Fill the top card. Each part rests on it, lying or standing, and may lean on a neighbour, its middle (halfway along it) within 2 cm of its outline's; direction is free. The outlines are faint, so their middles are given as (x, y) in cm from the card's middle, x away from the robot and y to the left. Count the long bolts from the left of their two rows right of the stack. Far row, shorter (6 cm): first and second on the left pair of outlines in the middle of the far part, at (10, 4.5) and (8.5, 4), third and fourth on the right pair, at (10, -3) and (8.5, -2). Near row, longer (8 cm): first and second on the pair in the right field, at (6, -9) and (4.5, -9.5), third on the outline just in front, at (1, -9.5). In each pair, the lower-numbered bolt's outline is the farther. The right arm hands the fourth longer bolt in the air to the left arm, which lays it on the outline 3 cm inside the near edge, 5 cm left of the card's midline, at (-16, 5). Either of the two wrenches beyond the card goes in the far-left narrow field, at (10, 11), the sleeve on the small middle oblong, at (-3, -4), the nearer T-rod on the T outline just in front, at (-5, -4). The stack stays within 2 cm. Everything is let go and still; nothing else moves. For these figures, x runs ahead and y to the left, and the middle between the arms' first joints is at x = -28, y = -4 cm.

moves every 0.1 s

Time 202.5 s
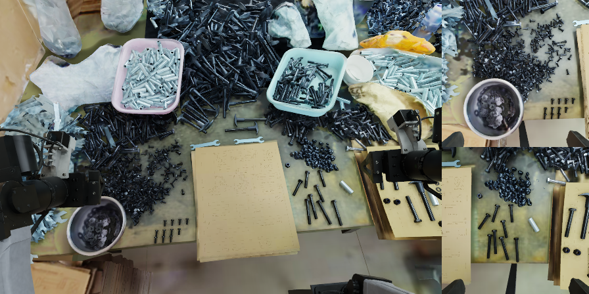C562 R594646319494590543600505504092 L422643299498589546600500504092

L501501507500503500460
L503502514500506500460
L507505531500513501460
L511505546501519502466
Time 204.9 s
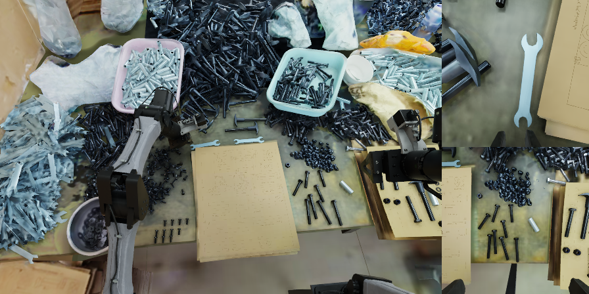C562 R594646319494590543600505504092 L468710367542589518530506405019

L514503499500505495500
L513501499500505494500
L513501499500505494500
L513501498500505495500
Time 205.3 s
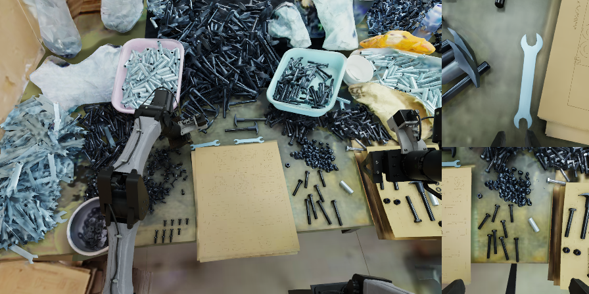C562 R594646319494590543600505504092 L469710368542589518529506405019

L513501499499504495500
L511501498499503496500
L508501497499503497500
L504502495498502498500
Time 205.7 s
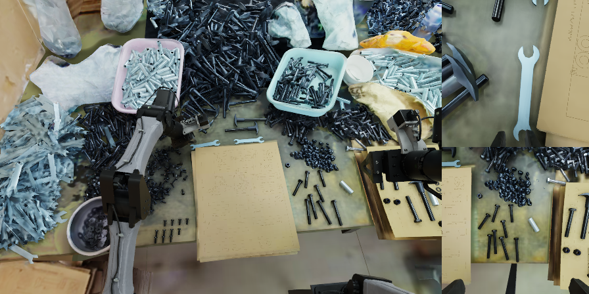C562 R594646319494590543600505504092 L472710368546587518526506404019

L501502496
L499503496
L498503497
L498502498
L498502498
L498502498
L498502498
L498502498
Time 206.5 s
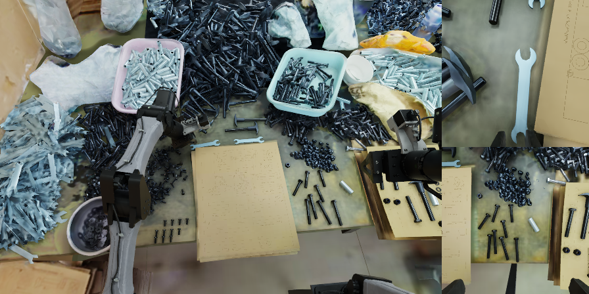C562 R594646319494590543600505504092 L472710368547586517526505403019

L498501499
L499501499
hold
hold
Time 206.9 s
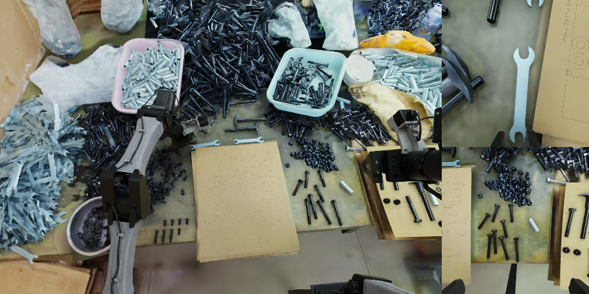C562 R594646319494590543600505504092 L472710368547587517526505403019

hold
hold
L500501502500498500481
L501502503500497500481
L501505504500496500495
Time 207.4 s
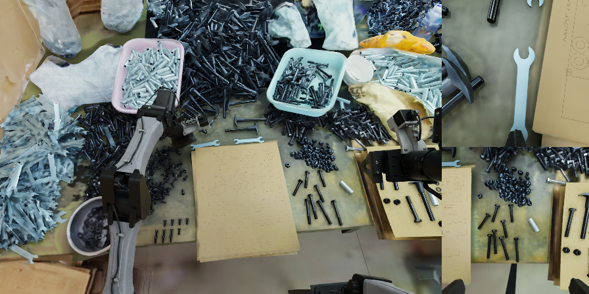C562 R594646319494590543600505504092 L472710367547587517526504404000

L501508504499496500500
L501516502497496501500
L501521502497497501500
L501523501497498501500
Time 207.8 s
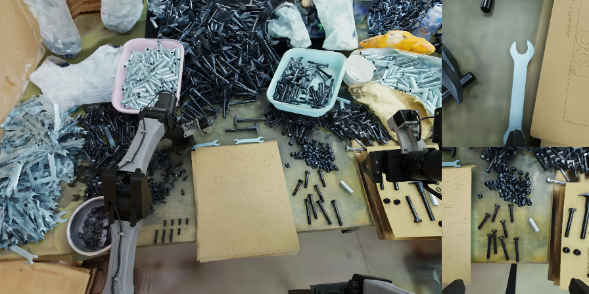C562 R594646319494590543600505504092 L472715366547587513528500404000

L501522501497498501500
L501516502
L501511503
L501508503
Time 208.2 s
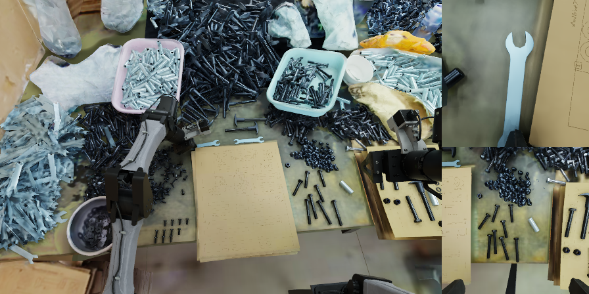C562 R594646319494590543600505504092 L472718366547588511528497404000

L501508503
L501508503
L500508502
L500508502
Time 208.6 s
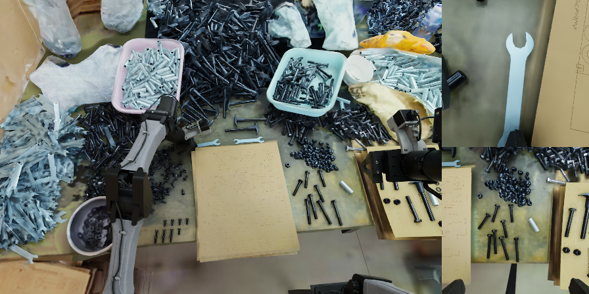C562 R594646319494590543600505504092 L472719366548587512528498404000

L500508501
L499508500499499503500
L498508499498499503500
L498508498498499503500
L498508499498499503500
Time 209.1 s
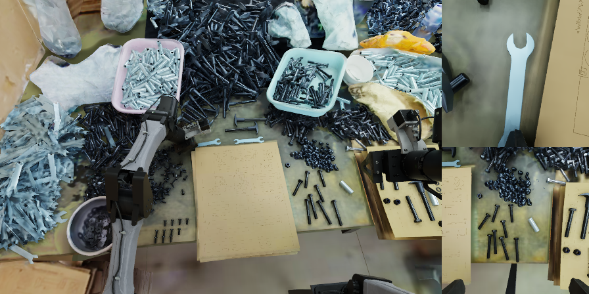C562 R594646319494590543600505504092 L473719367548587513529498404000

L498508499499499503500
L498507499499499503500
L498507499
L499507498
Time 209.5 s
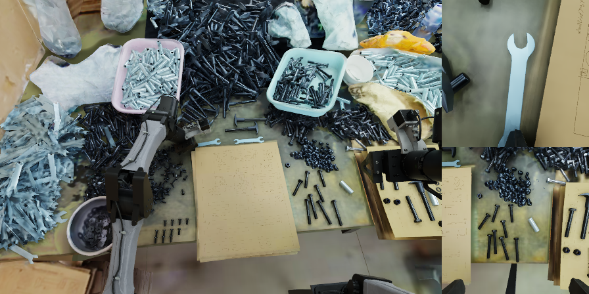C562 R594646319494590543600505504092 L473719367548587513529498404000

L498507498
L499502499
L499498500501500502500
L499490502502500502500
L499484503504500501500
L499478503504500501500
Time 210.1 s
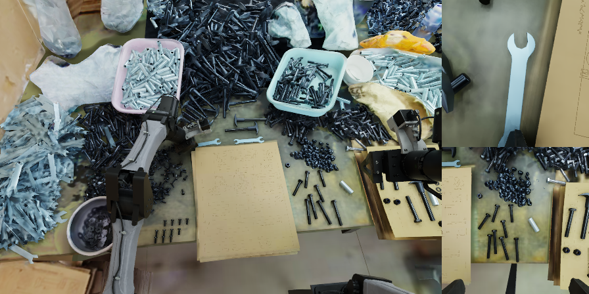C562 R594646319494590543600505504092 L473719367547587513529499404000

L499473504506500501500
L498472504506500501500
L498471505506500500500
L498471505506500500500
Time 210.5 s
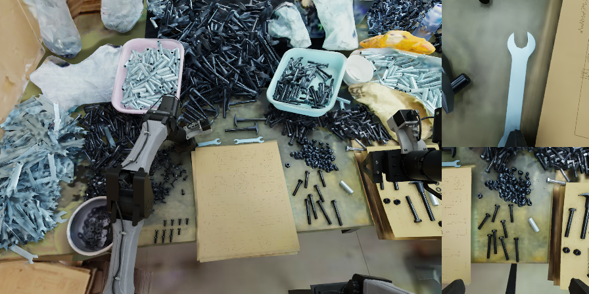C562 R594646319494590543600505504092 L473719367546588514529500404000

L498471505506500499500
L498471505506500499500
L498471504505500499500
L498471504505500499500
L499471505505500499500
L500472505505501498500
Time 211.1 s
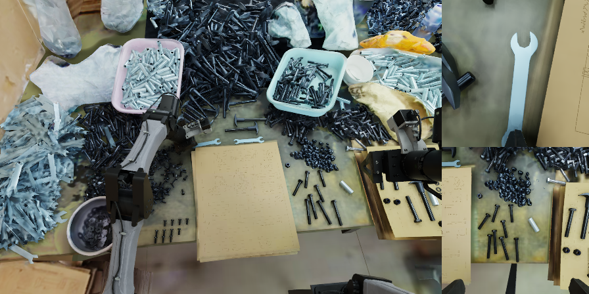C562 R594646319494590543600505504092 L472716368545588516530502405000

L501476504504501498500
L502483503503501498500
L502491502
L502496500
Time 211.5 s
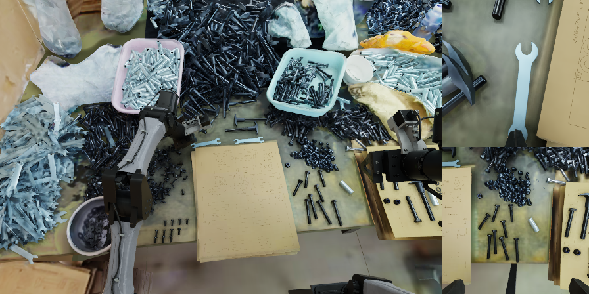C562 R594646319494590543600505504092 L472712368545588518530504405000

L502498500
L503499500
L503498501
L502499500
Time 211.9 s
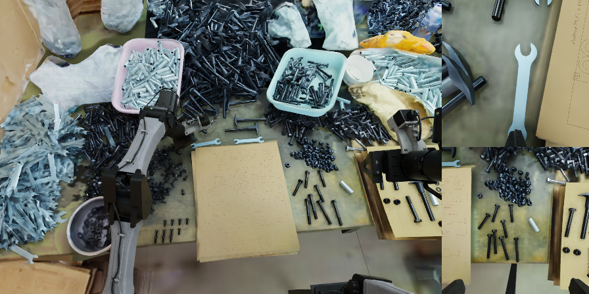C562 R594646319494590543600505504092 L473711368545587518529504405000

hold
L501502499
L501502500
L500502500
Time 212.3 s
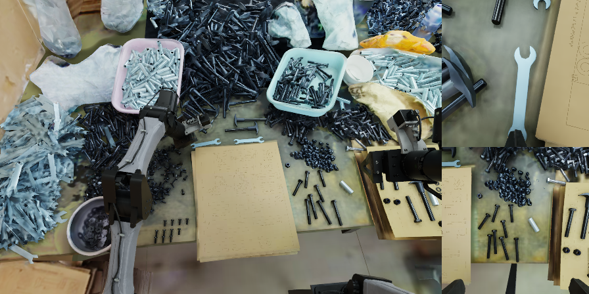C562 R594646319494590543600505504092 L473711369546587518529505404000

L500502500
L500502500
L500502501500498500500
L501501503500496500500
L501501503499495500500
L500500506500493500500
L499504505499494500500
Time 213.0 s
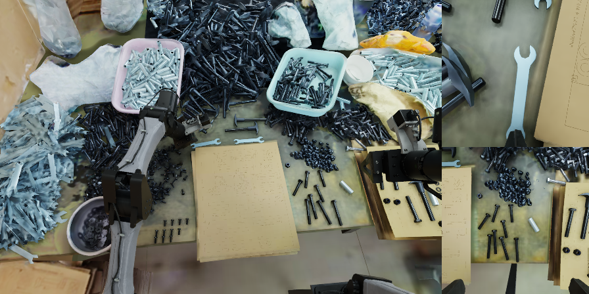C562 R594646319494590543600505504092 L473711368546587518531503405000

L499509505499495500500
L499516503498496501500
L499523502496496501500
L498528500495497502500
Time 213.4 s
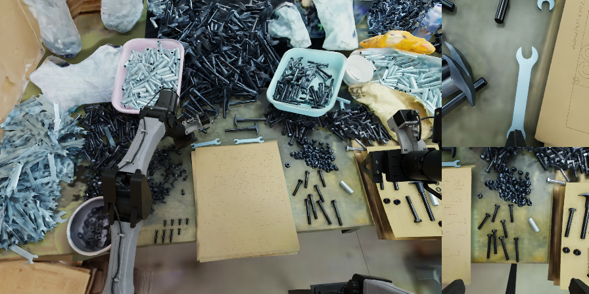C562 R594646319494590543600505504092 L473711368546587518533502405000

L498533499495497502500
L498535499494497502500
L498536498494497502500
L498536498494497502500
L498534499494497502500
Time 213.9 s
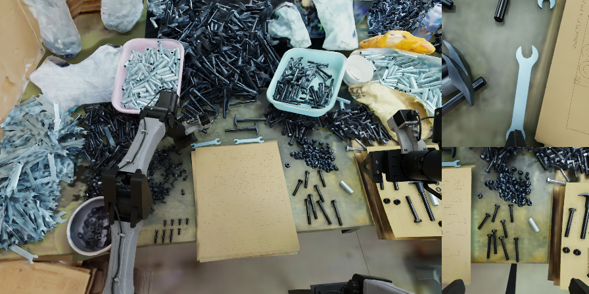C562 R594646319494590543600505504092 L473712368546587518533502406000

L498534499495497502500
L498533499495497502500
L498531499495497502500
L498529498495498502500
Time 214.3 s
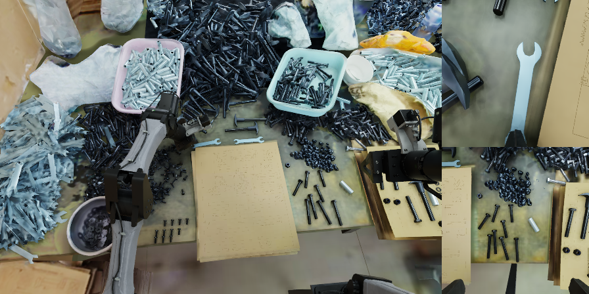C562 R594646319494590543600505504092 L473716368546587516534499406000

L498521498496499502500
L498509500
L499506500
L499506500
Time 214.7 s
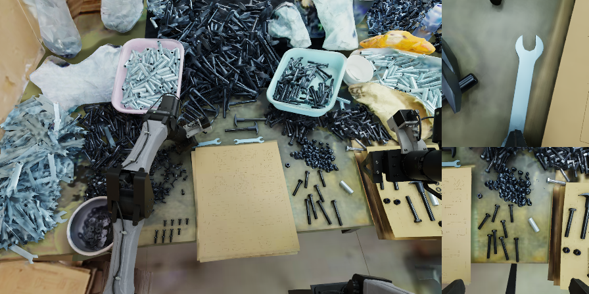C562 R594646319494590543600505504092 L473718368546587515535498406000

L498506499
L498506498
L498506498
L498506498
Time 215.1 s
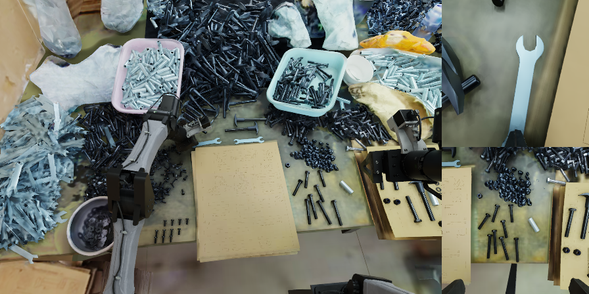C562 R594646319494590543600505504092 L473719369546587516535499406000

L498505497
L498505497
L498505497
L499505497
L498506497
L497508496
L491509496
L486509496
L480509496
L476509495
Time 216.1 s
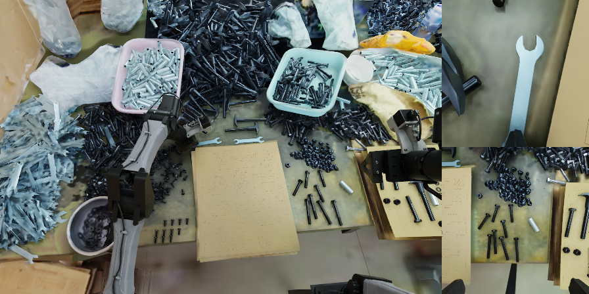C562 R594646319494590543600505504092 L473719369546587516534499406000

L472509496
L467509496497499501500
L468509495497498502500
L473509494496498502500
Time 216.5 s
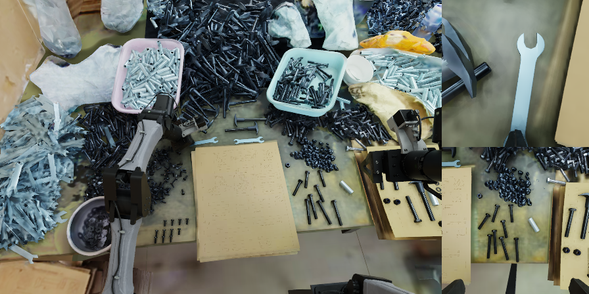C562 R594646319494590543600505504092 L469719370547587517534500406000

L481506493497500501500
L486503494498501499500
L490495495500503496500
L493487497503505494500
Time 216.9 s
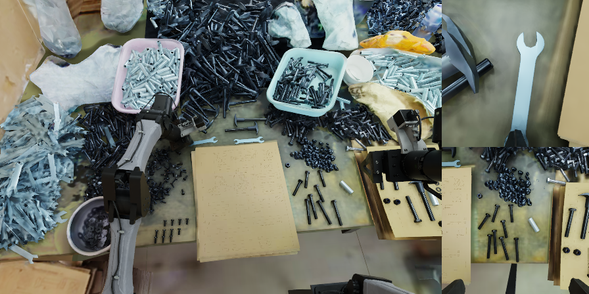C562 R594646319494590543600505504092 L468719370548586517532501405000

L496480499505506492500
L500474500506507490500
L501472501506506490500
L503470502507506490500
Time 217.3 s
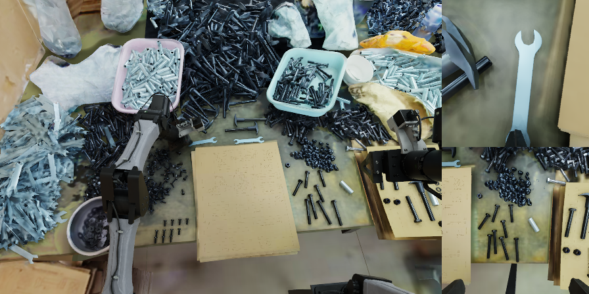C562 R594646319494590543600505504092 L467719370550585517528503404000

L504470501506505490500
L505470501505504490500
L505470501505504490500
L505470502505503490500
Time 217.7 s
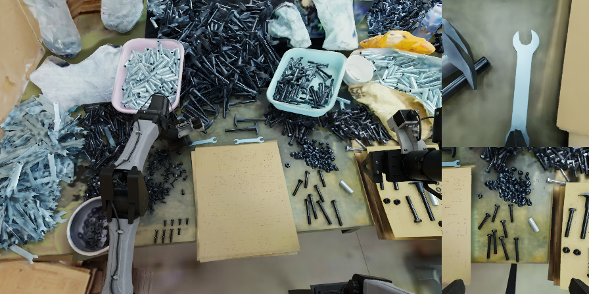C562 R594646319494590543600505504092 L467718370551585517527503404000

L504470502505503491500
L504471502505503491500
L504472502505502492500
L504473502504502493500
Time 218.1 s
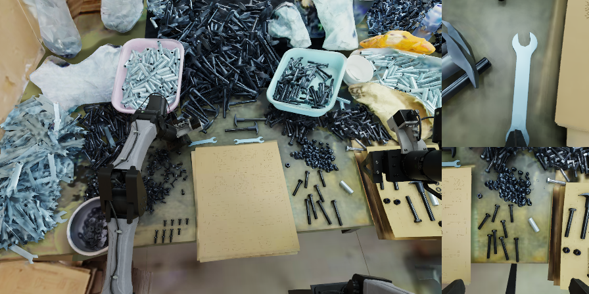C562 R594646319494590543600505504092 L467718370554582516526502403000

L505475502504502495500
L505475503505501496500
L504478504505501498500
L502484504503500499500
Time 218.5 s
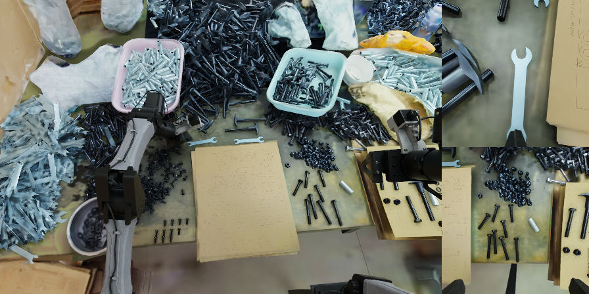C562 R594646319494590543600505504092 L468711370558579518525504403000

L501496502
L500506501
L500508500
L500508500
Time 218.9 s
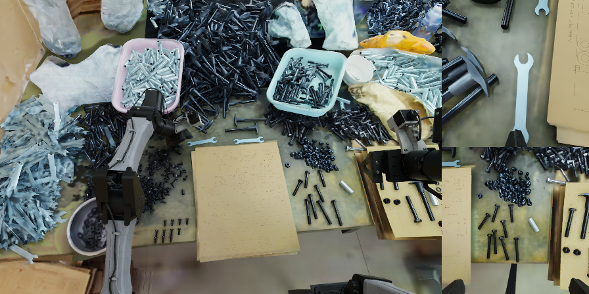C562 R594646319494590543600505504092 L469710371559579519525506403000

L500508500
L500509499
L500510499
L500510498
L499510498
L499509499
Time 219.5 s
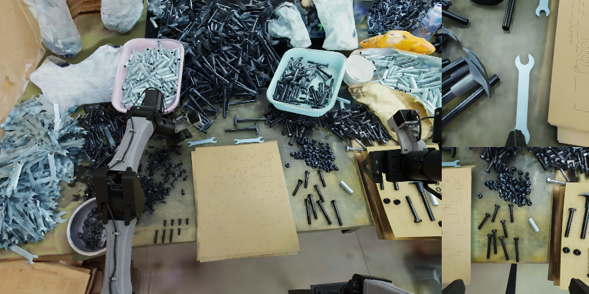C562 R594646319494590543600505504092 L469709371559579519525506403000

L499508499
L499506499
hold
hold
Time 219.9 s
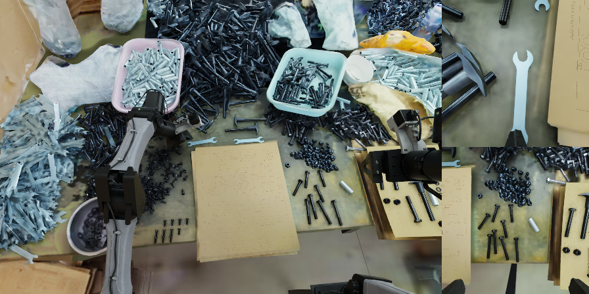C562 R594646319494590543600505504092 L469712371559579518525504403000

hold
L499498501501499501534
L498498502501499501534
L498502502500499501521
L497505501
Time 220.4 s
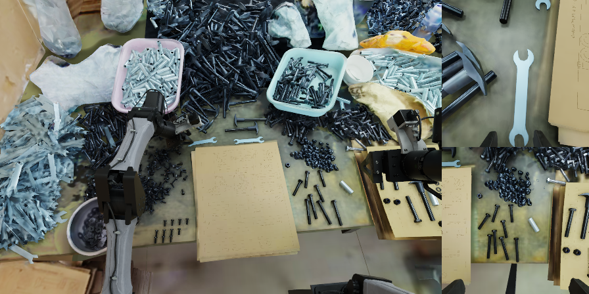C562 R594646319494590543600505504092 L468712371558579518525504403033

L498512500498499500500
L498519499497499500500
L499525497495499500500
L498528497495499500500
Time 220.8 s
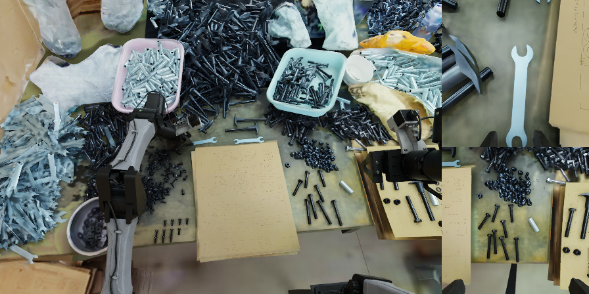C562 R594646319494590543600505504092 L468716370558580516525501403033

L498523497496499500500
L498516499
L498510499
L498509499
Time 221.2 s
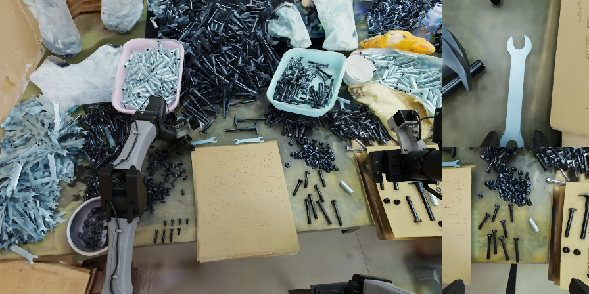C562 R594646319494590543600505504092 L468719369558581514525498403033

L498508500
L499506501
L499506501
L499506501
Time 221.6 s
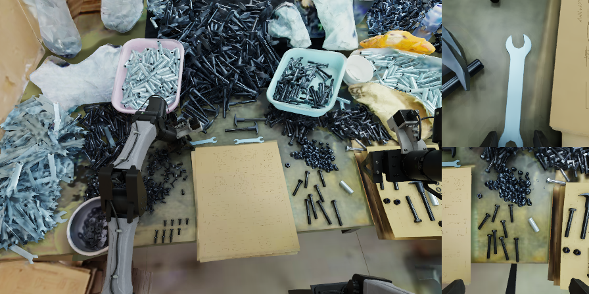C562 R594646319494590543600505504092 L468719369558580514525499403033

L498506501
L498506499
L498506498
L498506498
